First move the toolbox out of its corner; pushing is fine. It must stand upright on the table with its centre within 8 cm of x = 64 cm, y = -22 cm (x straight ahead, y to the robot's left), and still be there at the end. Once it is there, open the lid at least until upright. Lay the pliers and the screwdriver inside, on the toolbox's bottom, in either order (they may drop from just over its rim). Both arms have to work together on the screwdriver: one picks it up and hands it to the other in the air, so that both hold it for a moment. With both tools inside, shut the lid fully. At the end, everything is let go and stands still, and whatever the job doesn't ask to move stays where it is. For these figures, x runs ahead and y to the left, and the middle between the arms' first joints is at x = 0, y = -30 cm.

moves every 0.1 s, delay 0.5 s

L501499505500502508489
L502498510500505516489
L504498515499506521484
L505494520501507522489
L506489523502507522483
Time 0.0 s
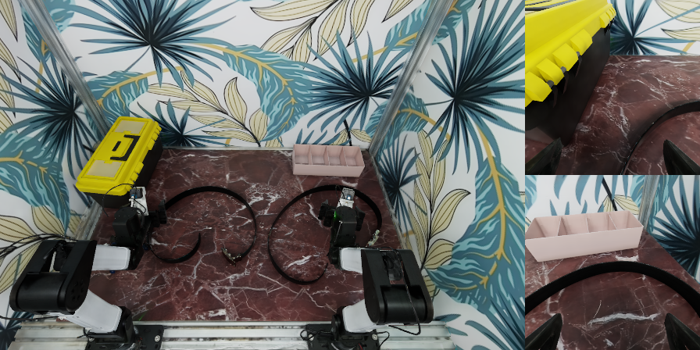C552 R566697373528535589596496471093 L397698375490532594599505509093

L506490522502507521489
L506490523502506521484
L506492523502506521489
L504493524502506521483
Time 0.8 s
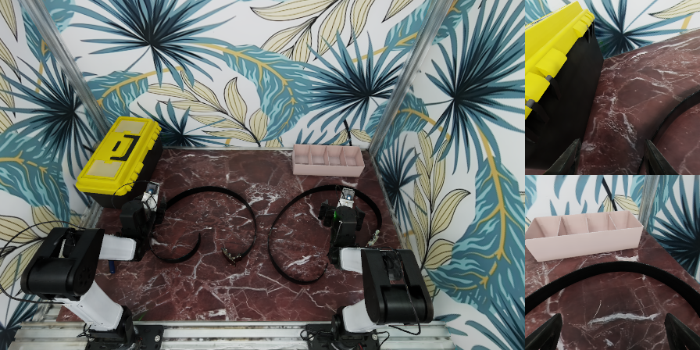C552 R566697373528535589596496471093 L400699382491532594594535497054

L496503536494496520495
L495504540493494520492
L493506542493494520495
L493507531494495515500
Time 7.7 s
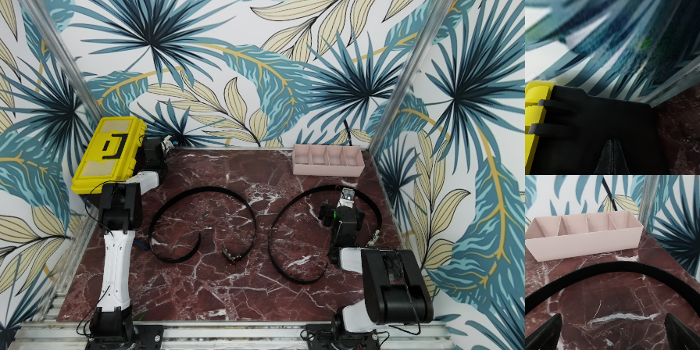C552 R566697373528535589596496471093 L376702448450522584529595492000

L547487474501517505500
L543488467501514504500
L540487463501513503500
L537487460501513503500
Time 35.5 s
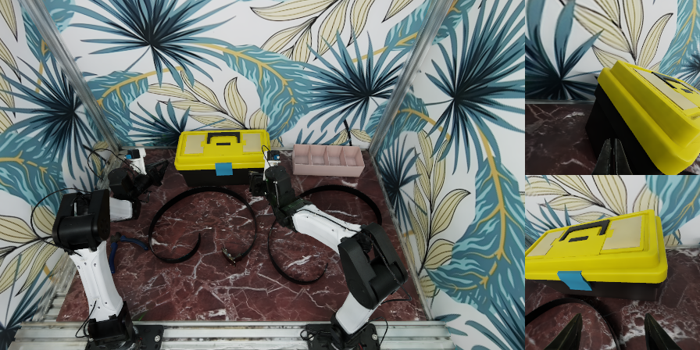C552 R491673388466538586593529524059 L407689413549502587579456457004

R503513504497503499500 L500494479497489480510
R503513504497502499500 L499495479497488479506
R502512503498502499500 L498496479496488479510
R502509502 L499497479496487479507
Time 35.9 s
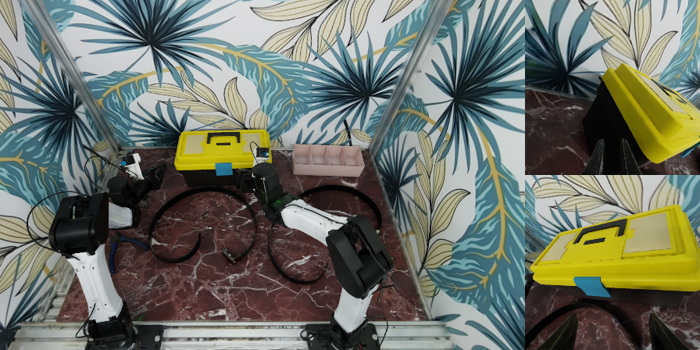C552 R482673390462537585591533526064 L406688408541500591575443466016

R503504501 L500497480496487479510
R502501501 L500499482496487479506
L502498484496486479509
L503498485497486479506
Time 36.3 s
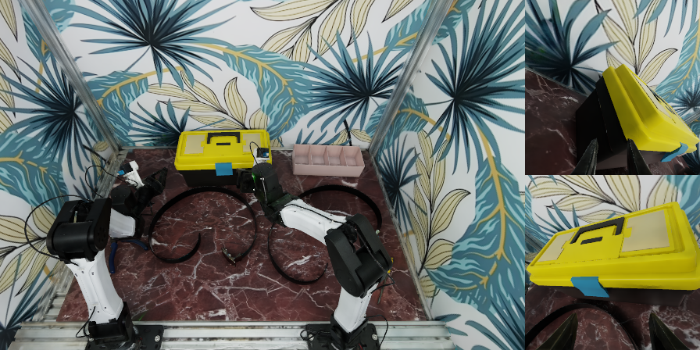C552 R482675391464538585591534524064 L408688401532499595567429477028

L507498488499486479507
L510500491500485478500
L516504496500485478505
L521506499499485478500
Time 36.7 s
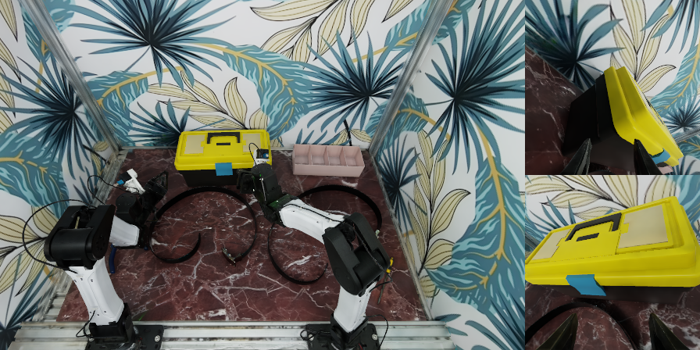C552 R483676391465539585591533523064 L410687396521499598555417488040

L524509502499486478505
L525511506499486479500
L525516507498486479505
L522517506497486481500
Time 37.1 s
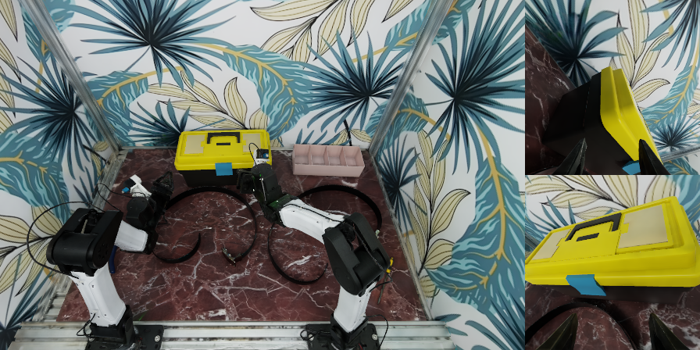C552 R483676391465539585591533523064 L416685393510498599540409494048

L513519504496488485500
L509520504496491489500
L508522503495494493500
R500502499 L510522503495497495500
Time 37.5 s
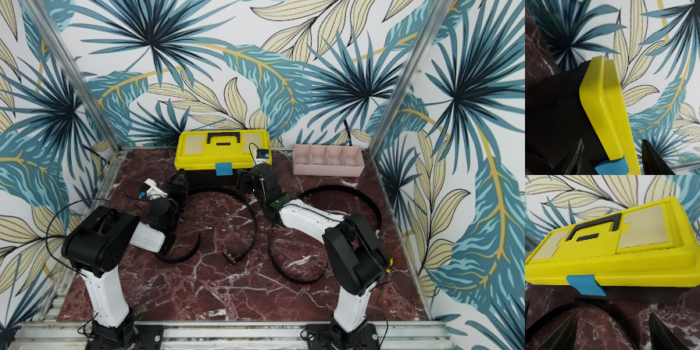C552 R483676391465539585591533523064 L428683393501495600522403495054

R500502499 L512521502496499497500
R500502499 L512521502496500498500
L510523502495500498500
L509522502495500499500
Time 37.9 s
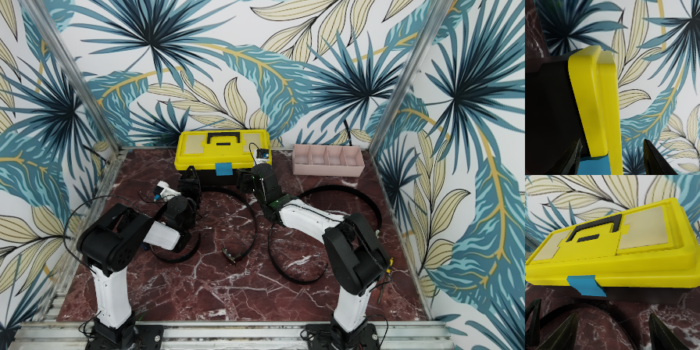C552 R483676391465539585591534523064 L436681395492493599508400494056

L509521502496500499500
L510522502496500499500
L508523501495500499500
L505523501495500500500
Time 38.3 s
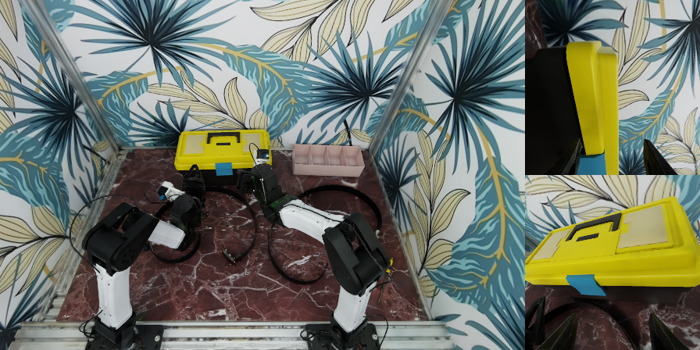C552 R483676391465539585591534523064 L439681396490493599504400493056

L502522501495500500500
L501522501496500501500
L502522501496500501500
L502521501496500501500
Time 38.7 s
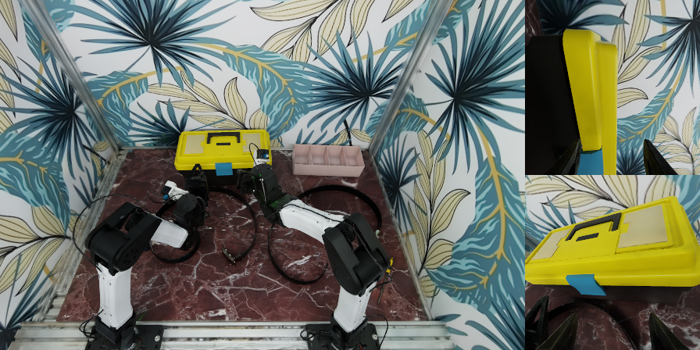C552 R483676391465539585591533523064 L442680396490493599502400493056

L501518500497500500500
L501509500
L501503499
hold
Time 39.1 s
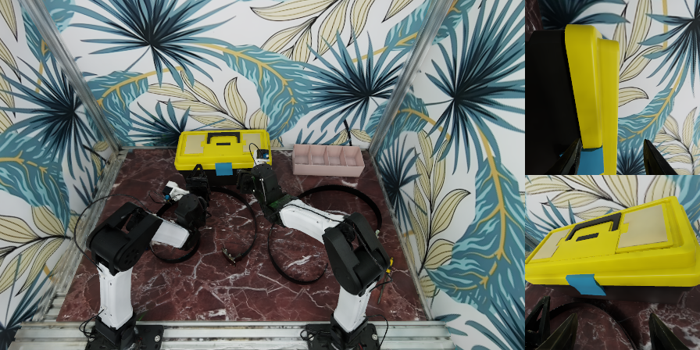C552 R483676391465539585591533523064 L443681396490494599501400494056

hold
hold
hold
L502501511500501501500
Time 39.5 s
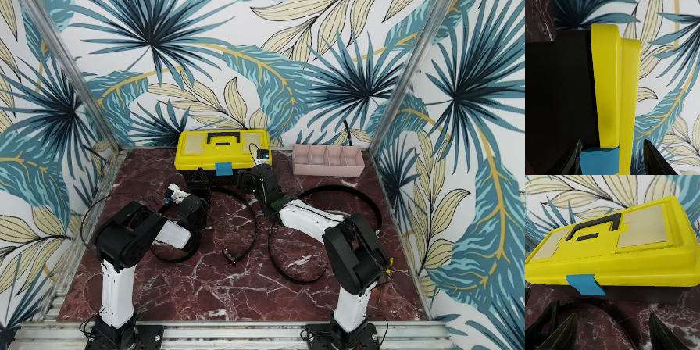C552 R483676391465539585591533523064 L443686396490497599502400497056

L504503522
L504502528
L502501529498501503500
L499493519497501503500
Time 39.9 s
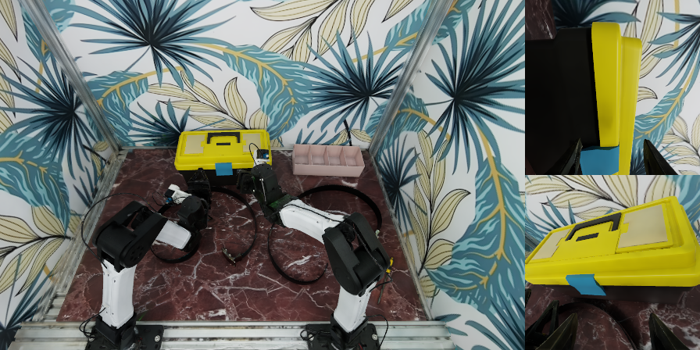C552 R483676391465539585591533523064 L443686396490497599502400497056

L499485511497501504500
L501479506497502504500
L501467506498502503500
L500453511
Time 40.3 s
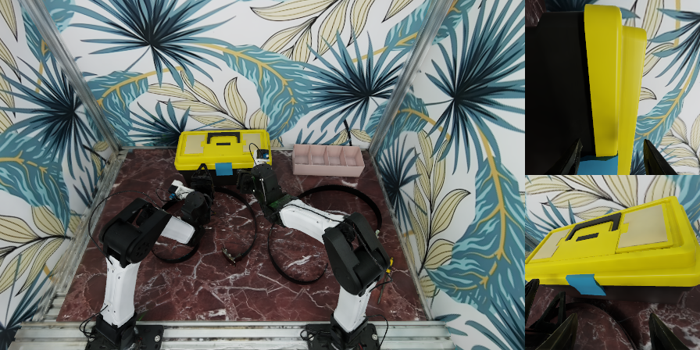C552 R483676391465539585591533523064 L445685402490494599500400494056

L499447515
L497436518507501499500
L496421519512501497500
L497424513514501495500
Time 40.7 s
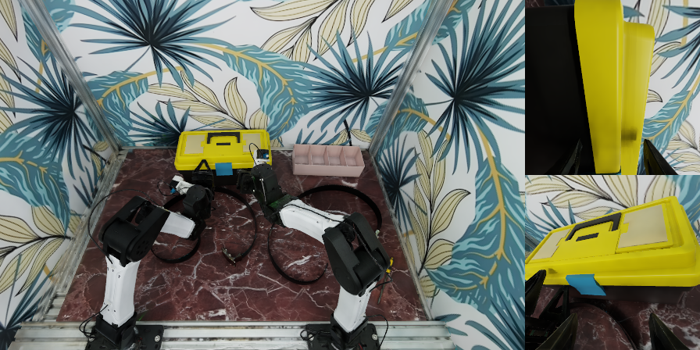C552 R483676391465539585591533523064 L445685405490498599503400498056

L499428506515502495500
L500437501515502495500
L500443499514503496500
L500447499513503496500
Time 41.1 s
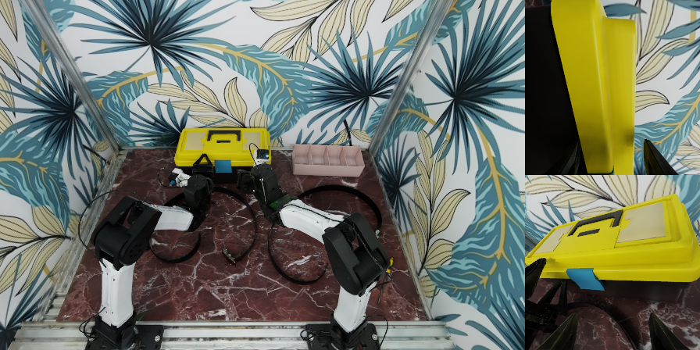C552 R483676391465539585591533523064 L444682410489505599507400506057

L501447499513503496500
L500450499512502496500
L500461498510501497500
L499477498506500498500
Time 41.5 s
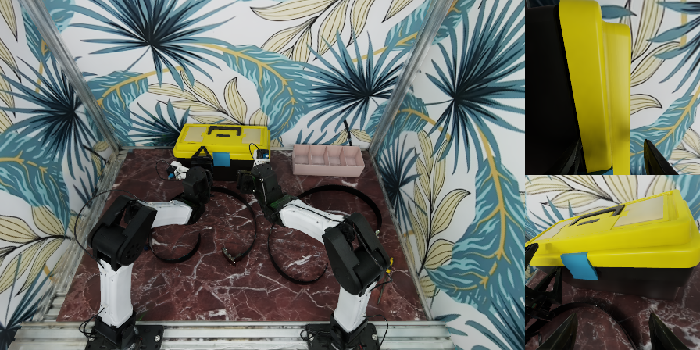C552 R483676391465539585591533523064 L444677412488503599506400504057

L499494499
L500520502495499503500
L501538504490499505500
L501539504489499505500
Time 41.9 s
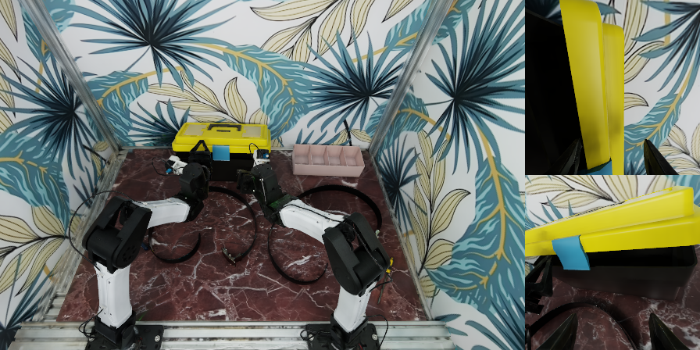C552 R483676391465539585591533523064 L444667413490496599503400496057

L501538504489500504500
L501534503490500504500
L500523502493500502500
L500509501
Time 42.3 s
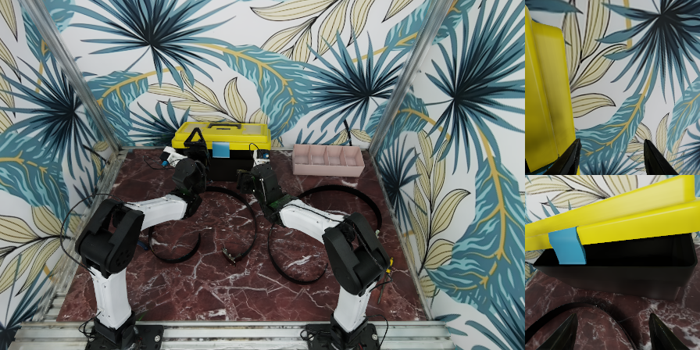C552 R483676391465539585591533523064 L444653412490483598498402483057

hold
L500498500
L500497500
L500497500
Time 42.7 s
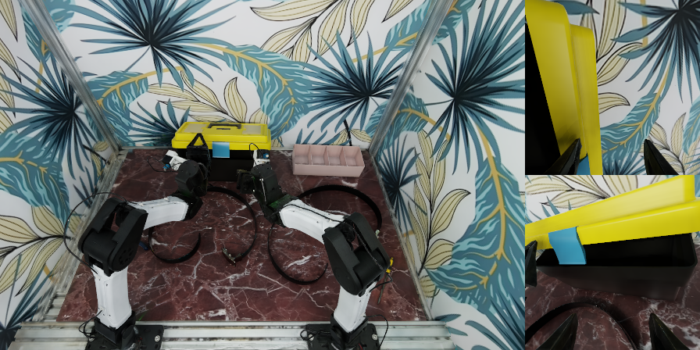C552 R483676391465539585591533523064 L444661412491490599502400491057

L500497500
L500497500
L500497500
L499497500
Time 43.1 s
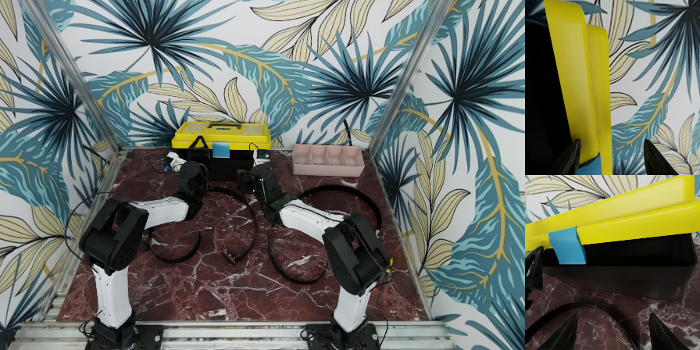C552 R483676391465539585591533523064 L444664412491493599503400493057

L499497500
L500497500
R501503502496505506500 L502501496501502500508
R501506505492510512500 L504504492500505500508
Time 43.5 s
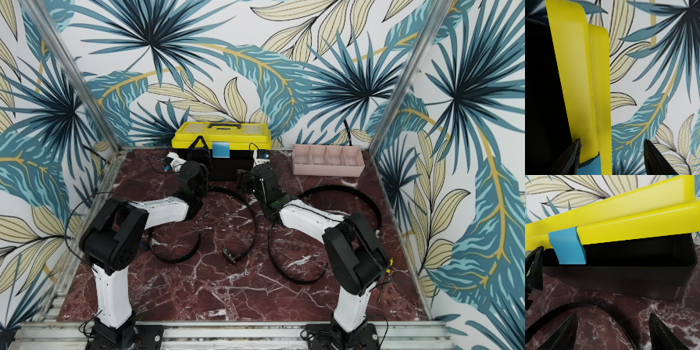C552 R483676391465539585591533523064 L444664412491493599502400493057

R500508506491512514500 L503510496499508500518
R498508507490513515500 L502511502497510500513
R496503507491512515500 L500505511499508499505
R494500507492512515500 L497505518499505500500
R493500506492511515500 L498506525500503500494
R493503505491511515500 L500506529500502500494
R493505505491511514500 L501503520
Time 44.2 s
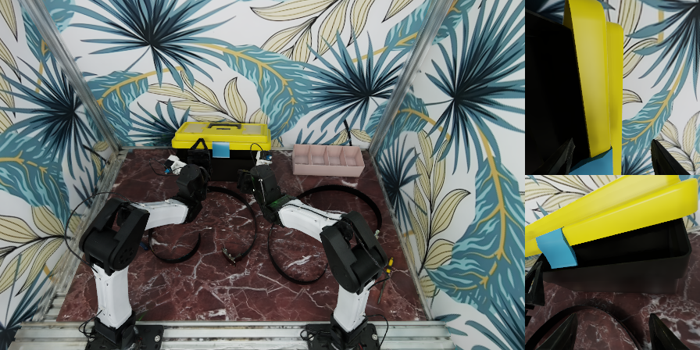C552 R484679392468541585590542513064 L445667411494495600502400495074

R493505505491511514500 L501501511
R492505505491511514500 L502499504
R493504504491511514500 L502498503
R493504504491512514500 L502498503
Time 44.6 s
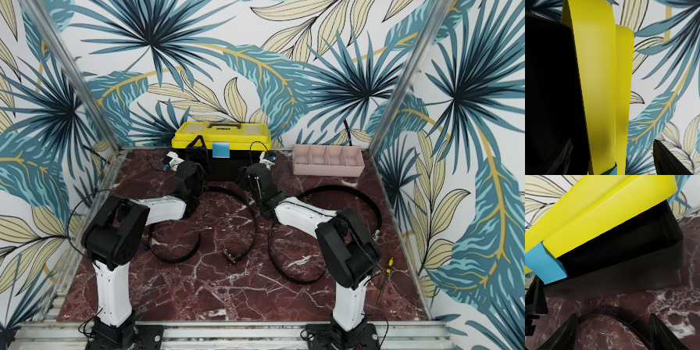C552 R484681395473544586583555499064 L443669417497495600501400495073

R493505504490512514500 L502498503
R493506504490512513500 L501498503
R493507503490511513500 L500500502
R494508503490511513500 L500502501
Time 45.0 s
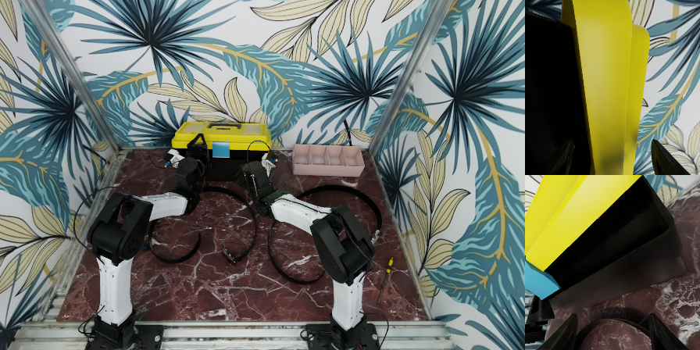C552 R483683397476547585574565485064 L443670420498496600501400496071

R494508502490511513500 L500503501
R495505501493508509500
R495503502495507507500
R494501503496505506500
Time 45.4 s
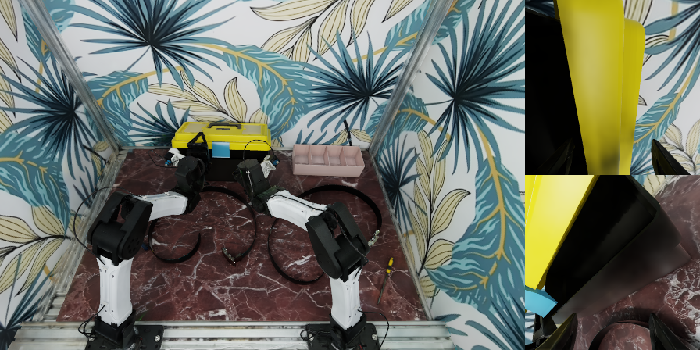C552 R482685399479551584562573471064 L443669420499495600501400495071

R492499504497504505500 L499498500
R494499502497503503500 L499498500500500500494
R495499500 L499498500500500500494
R496499499 L500498500500500500488
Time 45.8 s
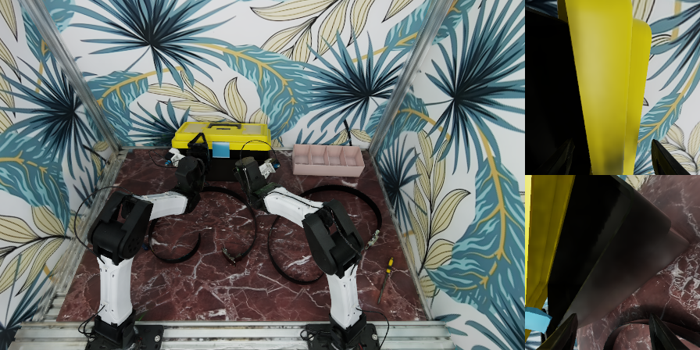C552 R481687401481555582549577460064 L443670421499496600501400496071

R496500499 L500498499501500500488
R496500499 L500498499501500500488
R496499499 L500498499501500500488
R496499499 L500498499501500500488
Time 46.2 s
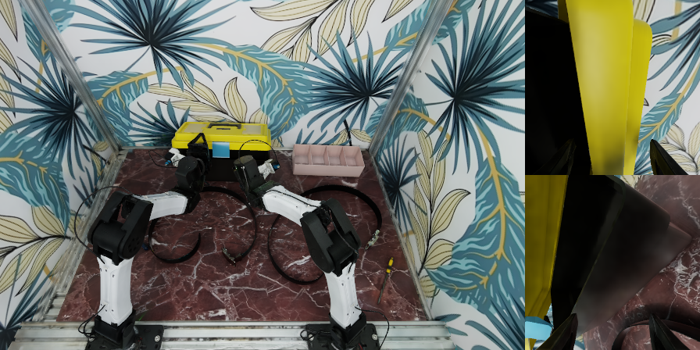C552 R480687402481555581543579456064 L443670421499496600501400496067

R498499499 L500498499501500500488
L500498499500500500488
L500500500500500500488
L500502500499500500488
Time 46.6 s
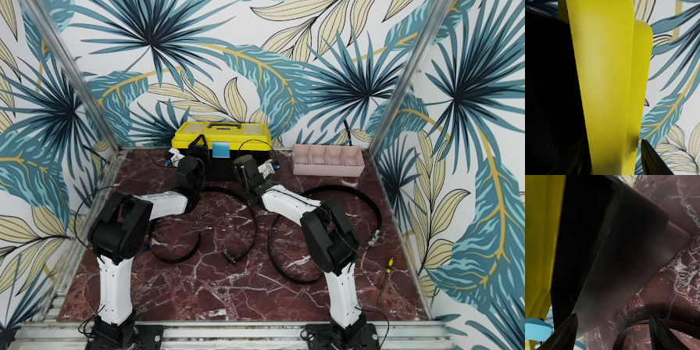C552 R480687402482556581543579455064 L443670421499496600501400496050

L500503500499499501494
L500505500498499501488
L500507499497499501488
L500507500497499501494
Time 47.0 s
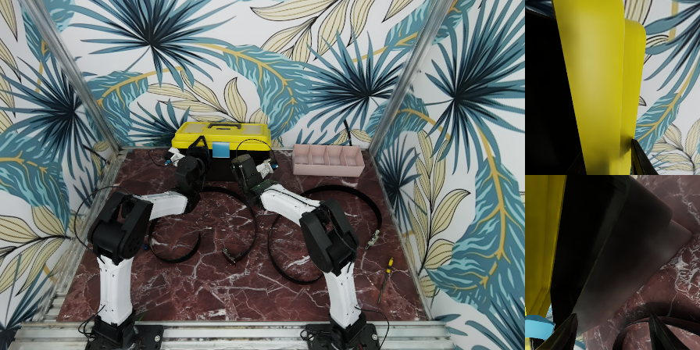C552 R479687402482557580543578455064 L443669421499494600501400494033

L500511500496500501488
L499511500495500501494
L499511500496500501494
L500510499496500501494
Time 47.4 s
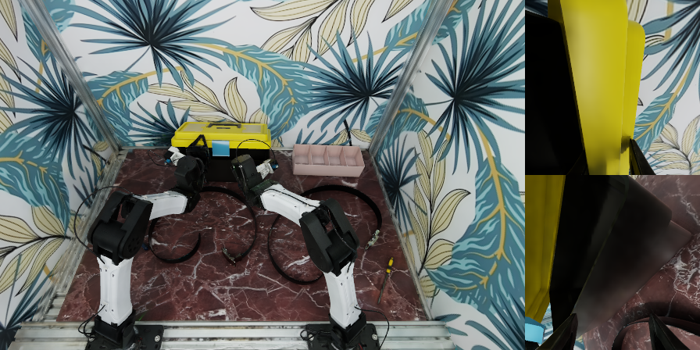C552 R479687402482557580543578455064 L443666421499491600500400491028

L500510499496500501504
L500509499496500501500
L499510500496500501500
L500510499496500501500
